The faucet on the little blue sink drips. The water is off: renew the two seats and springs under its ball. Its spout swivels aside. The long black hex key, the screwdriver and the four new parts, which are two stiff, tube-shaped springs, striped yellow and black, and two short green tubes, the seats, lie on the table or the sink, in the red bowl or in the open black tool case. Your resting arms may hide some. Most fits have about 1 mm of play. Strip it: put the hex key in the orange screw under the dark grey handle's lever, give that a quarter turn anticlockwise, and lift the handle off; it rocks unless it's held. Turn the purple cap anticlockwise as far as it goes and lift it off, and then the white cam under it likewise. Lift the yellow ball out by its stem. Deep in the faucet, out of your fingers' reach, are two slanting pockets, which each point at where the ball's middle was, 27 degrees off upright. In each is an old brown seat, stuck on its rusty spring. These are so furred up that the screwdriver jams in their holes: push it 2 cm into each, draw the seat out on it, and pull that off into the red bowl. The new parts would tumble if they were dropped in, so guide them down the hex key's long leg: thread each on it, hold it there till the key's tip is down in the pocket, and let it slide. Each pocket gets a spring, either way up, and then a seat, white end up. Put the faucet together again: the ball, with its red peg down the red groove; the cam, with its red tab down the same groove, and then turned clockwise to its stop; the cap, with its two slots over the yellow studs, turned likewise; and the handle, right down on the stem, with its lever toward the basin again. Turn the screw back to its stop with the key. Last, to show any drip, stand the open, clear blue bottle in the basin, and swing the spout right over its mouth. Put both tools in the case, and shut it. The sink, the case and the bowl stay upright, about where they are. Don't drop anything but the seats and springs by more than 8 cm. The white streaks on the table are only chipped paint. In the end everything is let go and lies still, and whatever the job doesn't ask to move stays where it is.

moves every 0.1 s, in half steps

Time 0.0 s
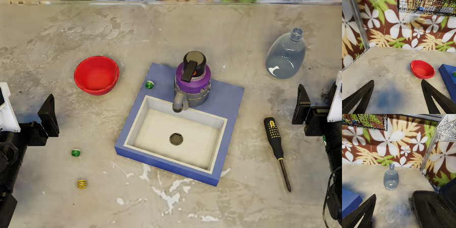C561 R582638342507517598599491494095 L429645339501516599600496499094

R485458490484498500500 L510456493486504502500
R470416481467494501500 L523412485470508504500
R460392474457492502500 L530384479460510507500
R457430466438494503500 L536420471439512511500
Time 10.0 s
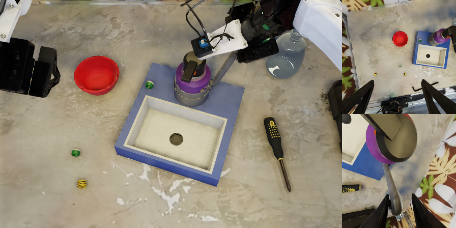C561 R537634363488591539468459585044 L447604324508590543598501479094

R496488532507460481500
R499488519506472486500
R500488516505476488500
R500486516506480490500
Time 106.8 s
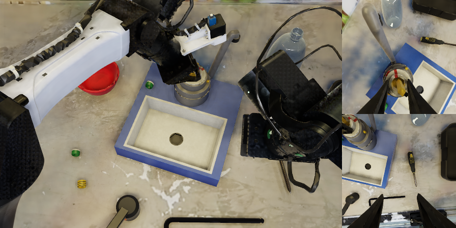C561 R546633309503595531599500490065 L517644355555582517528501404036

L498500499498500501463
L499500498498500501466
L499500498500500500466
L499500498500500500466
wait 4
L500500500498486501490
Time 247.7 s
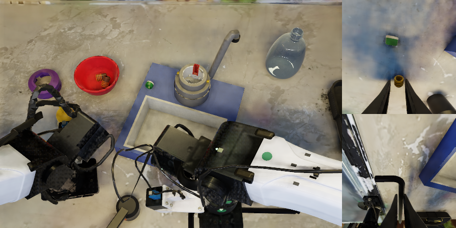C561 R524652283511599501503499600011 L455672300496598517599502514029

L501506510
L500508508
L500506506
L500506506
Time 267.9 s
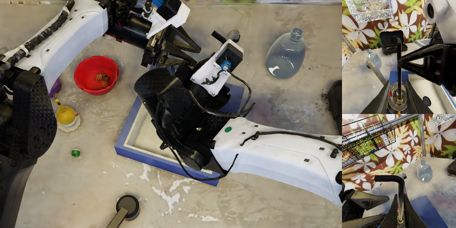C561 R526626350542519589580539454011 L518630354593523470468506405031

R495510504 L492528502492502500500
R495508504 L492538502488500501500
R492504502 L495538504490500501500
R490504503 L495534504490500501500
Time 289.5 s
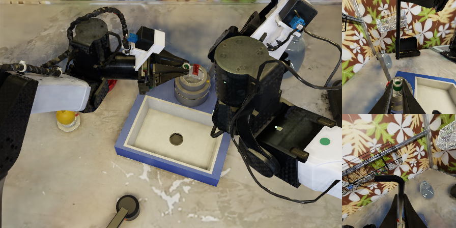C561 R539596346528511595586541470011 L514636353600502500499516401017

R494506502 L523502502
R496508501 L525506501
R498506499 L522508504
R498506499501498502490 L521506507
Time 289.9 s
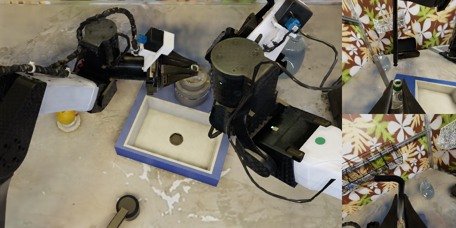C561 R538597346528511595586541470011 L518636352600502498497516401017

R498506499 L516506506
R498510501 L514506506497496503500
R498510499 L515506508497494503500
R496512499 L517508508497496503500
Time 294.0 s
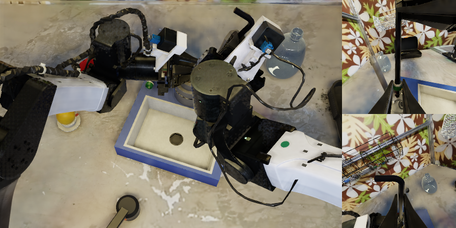C561 R533609348528511595586541470011 L523637353600503499499515401018

R490514503
R492514502
R492514502
R490514503
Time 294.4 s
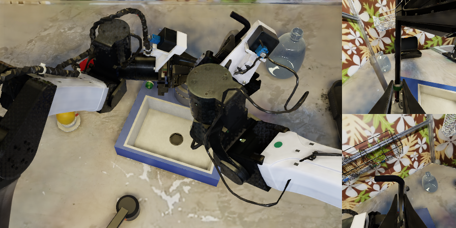C561 R532611348528511595586541470011 L523637353600503499499515401018

R490516503
R492514502
R492514502
R490514503
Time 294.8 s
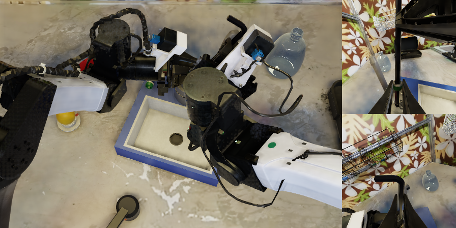C561 R531613348528511595586541470011 L523637353600503499499515401018

R490514503
R490516503
R490516503
R492514502
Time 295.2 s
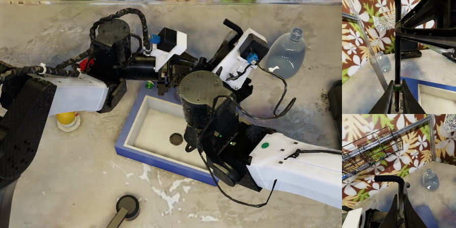C561 R530616349528511595586541470011 L523637353600503499499515401018

R492514502
R492514502
R490514503
R490516503
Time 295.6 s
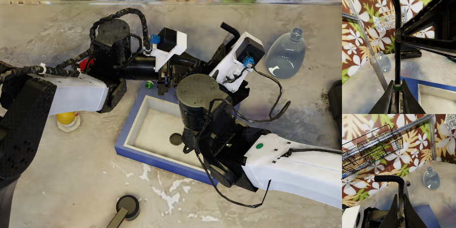C561 R529618349528511595586541470011 L523637353600503499499515401018

R490516503
R490514503
R490516503
R490516503
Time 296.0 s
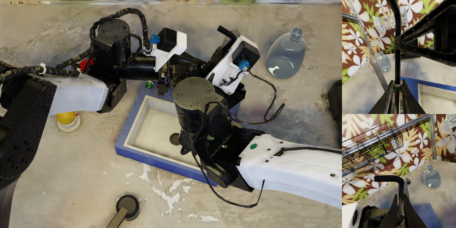C561 R528621349528511595586541470011 L523637353600503499499515401018

R490514503
R494510502
R496504499
hold
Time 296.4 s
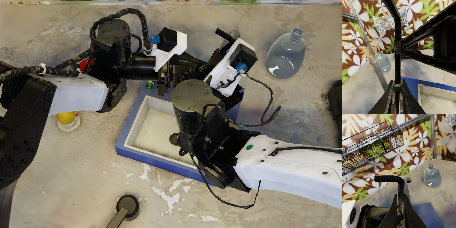C561 R528622349528511595586541470011 L523637353600503499499515401018

hold
hold
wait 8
L500500500500500500514
L500500500500500500515
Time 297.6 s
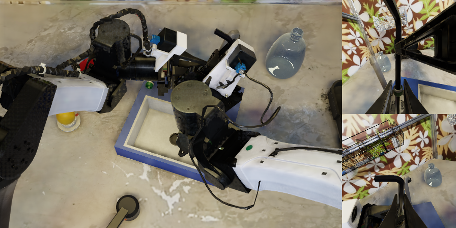C561 R527622349527511596586542471011 L523637353600503499499515401027

L500500500500500500509
R505500505
R505500505
R505500505
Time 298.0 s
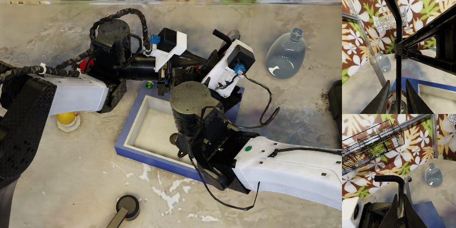C561 R526622349526511596586542471011 L523637353600503499499515401031

R505500503
R503500503
R499506504 L488498503499496511500
R497512503 L481496505500494521500
R497510503 L478492504500494521500
R497506503 L476480503503496524500
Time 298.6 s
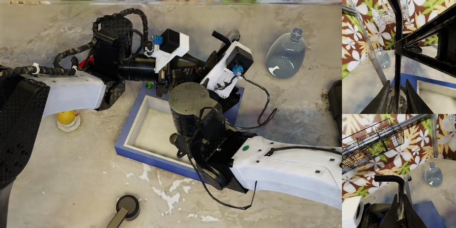C561 R526624349527511596586541471011 L522640352599512501499513401031

R497504503 L476478503503496526500
R495502504 L474476505503496526500
R496500501 L473468507505494526500
L469466507505494526500
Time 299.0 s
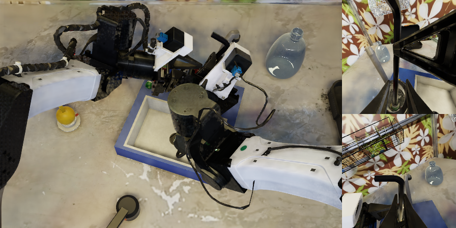C561 R526625350527512596586542471011 L520640352597525502499512401031

R498496501 L469468507505494526500
R498496501 L472468506505496519500
R498496501 L478470504505498511500
R498496501 L484470502505500505500
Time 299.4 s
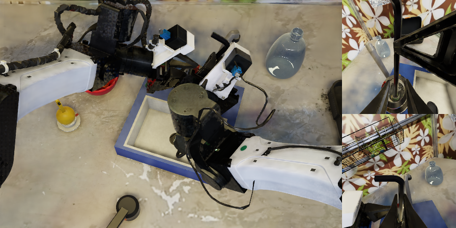C561 R526625350527512596586542471011 L518641352594534503499512401031

R498496501 L487466504506500500500
R498496501 L490460507508500498500
R498496501 L490458509508498498500
R500496500 L492458508507498496500
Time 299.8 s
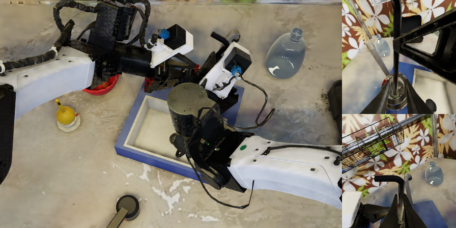C561 R526625350527512596586542471011 L517639352594535504499512401031

L495468505507500496500
L499484502
hold
L501506498
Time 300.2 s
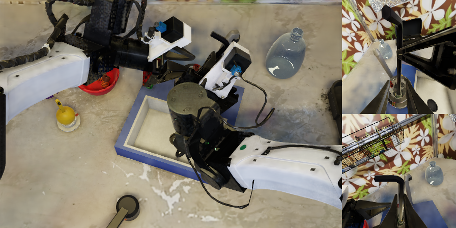C561 R526625350527512596586542471011 L517635353594534505500516401031

L501506496
L501506498
L501506498
L501506498
L499506498
L499506498
L499508498
L500508500
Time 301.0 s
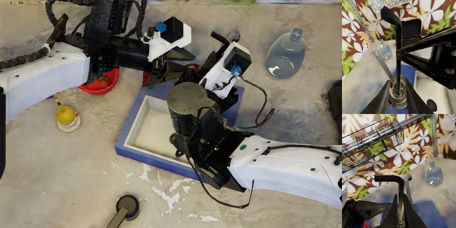C561 R526625350527512596586542470011 L517635353594533504499516401031

L500508500
L500508500
L500508500
L500508500
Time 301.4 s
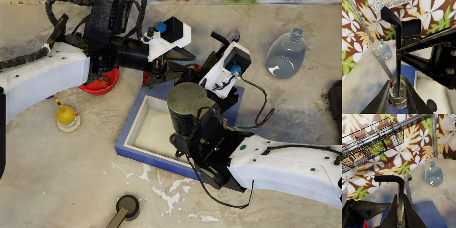C561 R526625350527512596586542470011 L517635353594533504499516401031

L500508500
L500508500
R508500500499500496490 L472504489493492506500
R516500500496500495490 L443500481487484514500
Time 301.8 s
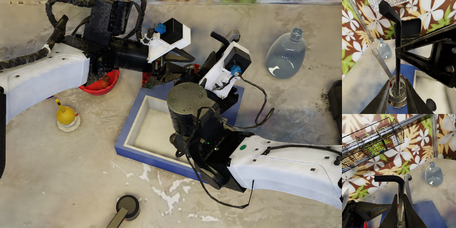C561 R526625350527512596586541470011 L515638352594535504500513401031

R523500500496500493490 L427494475486478516500
R525484499 L416468475491474519500
R522470498498498499490 L415458472493472519500
R520466499 L419468471491474519500
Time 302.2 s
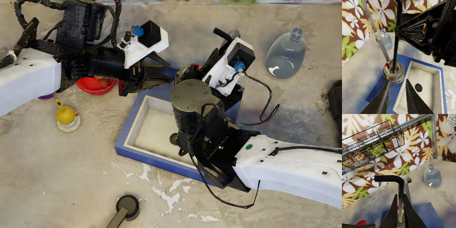C561 R527621349527511596587540471011 L502635348590542512511506401031

R522464498 L415486470486474523500
R523464500 L412496468482472524500
R523464500 L414502466482474524500
R525456499 L413504462484474525500
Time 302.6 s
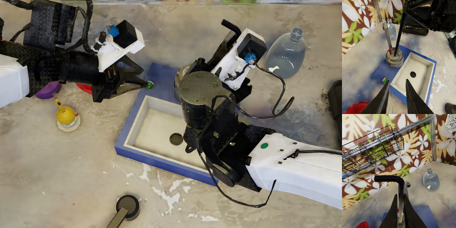C561 R530615348527512596587540471011 L489635344583552520523500403031

R528450496 L413504462484474525500
R528450496 L415506461484476525500
R530448496 L412510460484476525500
R528448496 L410514459484476525500
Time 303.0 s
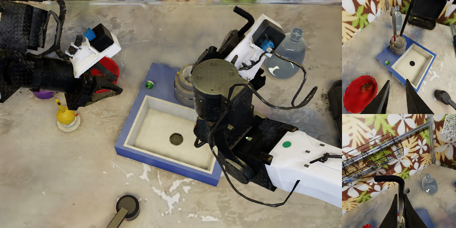C561 R533606347527511596586541471011 L476635340575561526536495407031

R528454496 L414516458484476523500
R528452494 L411516456484476525500
R529452494 L411516456482476526500
R528454494 L413516456484478525500
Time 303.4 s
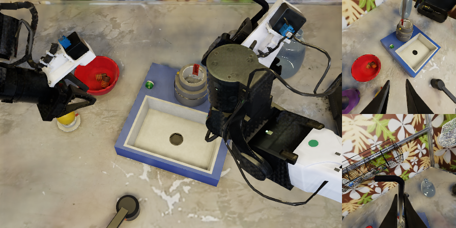C561 R537598346527511596586541471011 L463638336565570530548492413031

R520470499 L412516454482478526500
R513488501 L411518450482478526500
R507502502 L416518451482478524500
R505504505 L413518449482478524500
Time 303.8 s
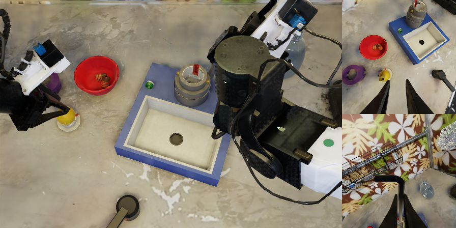C561 R538595345527512596587540471011 L449640331554578531560490421031

R505502505 L413520449480478526500
R505500505 L416518451482480526500
R505498503 L415520449480480524500
R502498501 L415524447480480524500
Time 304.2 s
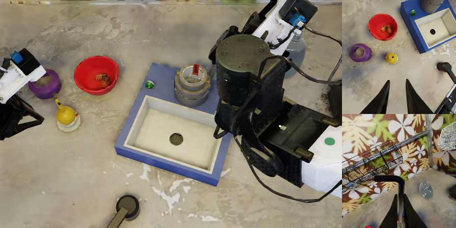C561 R539596346527513596587539470011 L436643327542585531571490430031

R502496499 L417524446480480524500
R502496499 L419528446480480524500
R502496499 L417528446482482526500
L417530448482482526500
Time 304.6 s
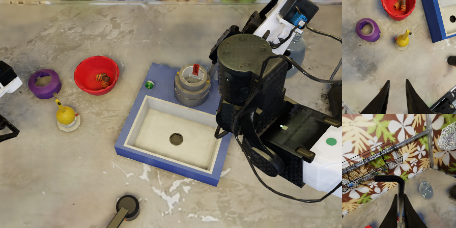C561 R539596346526513596587539471011 L423648321530591528580492440031

R500500500502502501490 L417532448482482526500
L420532452482482524500
R498500499 L425532454481482522500
L442526462484488519500
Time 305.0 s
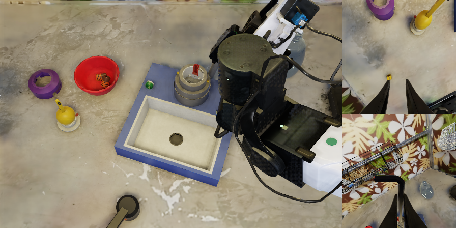C561 R539595346526512596587540471011 L410652316519595524587496450031

L455530467484492517500
R498504501502502501490 L465530472487494514500
R498504501 L467530478489494511500
R498506501 L470526481491494511500
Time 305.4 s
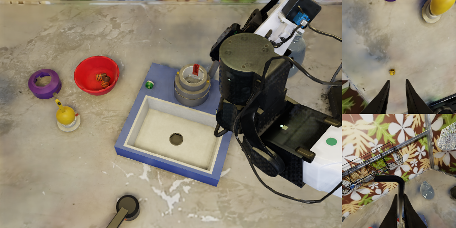C561 R539594346527511596586542471011 L405657313513597520589497455031

R498510501 L475520484493496510500
R498512501 L479518485492498508500
R496514501498502499490 L481516484494498508500
R496514499 L481516484492498508500
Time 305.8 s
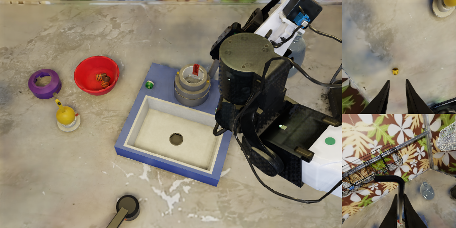C561 R539594346528511595586542470011 L402659313511598519590499457031

R496512499 L483516484492496508500
R498508499 L486512485493498506500
R498506499 L490508486493498506500
R499504498 L492506486495500505500
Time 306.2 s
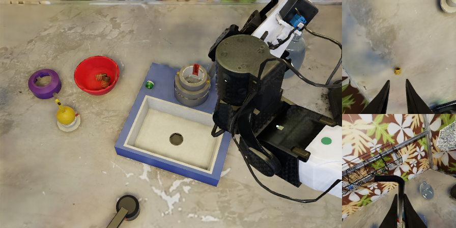C561 R539595346528511595586541470011 L401661312509598518591500458031

L496504487495500504500
L496504487495500504500
L496502487495500504500
L496502487495500504500
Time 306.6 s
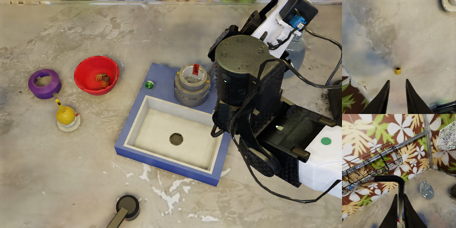C561 R539595346528511595586541470011 L401661312508598518591500458031

L499502488495500504500
L499500490
L500498494
L501498496
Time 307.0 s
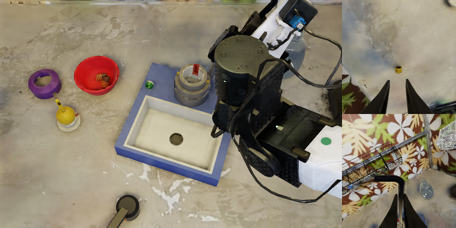C561 R539596346528511595586541470011 L400662311507598517591501458031

L503498497
L504496499
L504496499
L502496499
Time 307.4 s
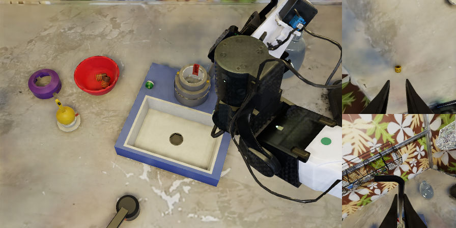C561 R539596346528511595586541470011 L400661311507598516591501458031

hold
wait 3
L504518505500494500500
L505532509500490500500
L503536510502488499500
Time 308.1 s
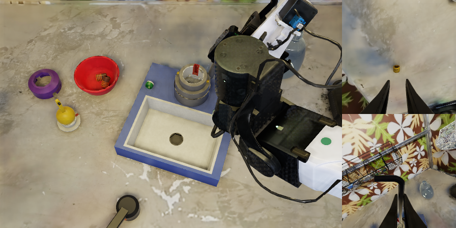C561 R539596346528511595586541470011 L401663310507599515591500460031

L500538515502488499500
L498536517502490501500
L498534517502490501500
L498528515502492499500
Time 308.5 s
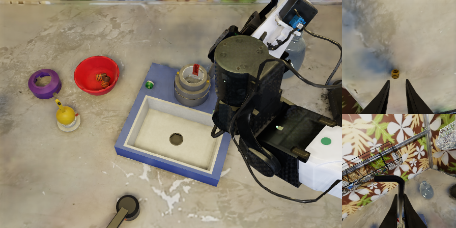C561 R539596346528511595586541470011 L401668310507599516593500463031

L496526516502494499500
L498526515
L499528513
L501528510
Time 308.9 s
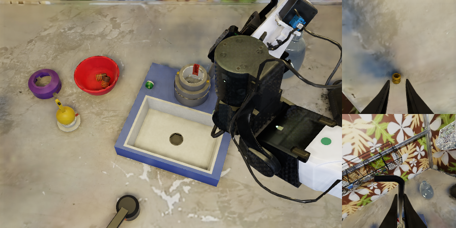C561 R539596346528511595586541470011 L401670311506598516593500463031

L501522510
L501518510
L501512510
L500512508
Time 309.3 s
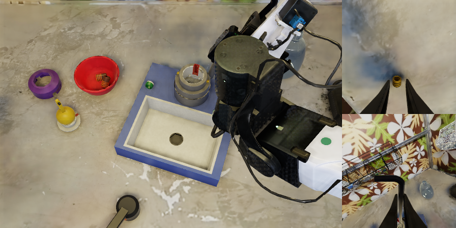C561 R539596346528511595586541470011 L401671312506598517593501464031

L502512506
L502512506
L501510504
L501506502
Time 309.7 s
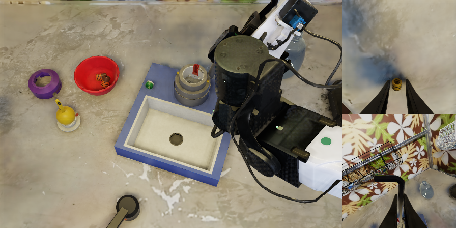C561 R539596346528511595586541470011 L401673312506598517593500464031

hold
hold
hold
hold
L502500499498500501495
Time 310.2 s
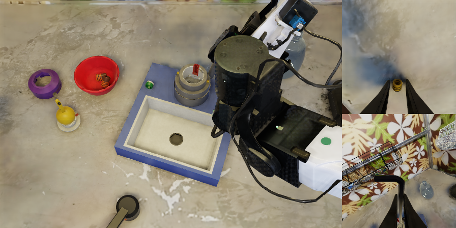C561 R539596346528511595586541470011 L401673312506598517594500465031

L502500499498500501495
L500500500500500500495
L498498499500500500495
L498498499500500500495
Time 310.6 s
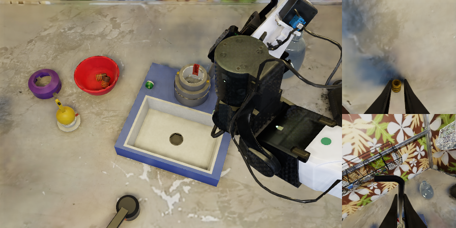C561 R539596346528511595586541470011 L401673312506598517594500465024

L498498499501500502495
L498498501501500502495
L498498501501500502495
L498498499500500500495
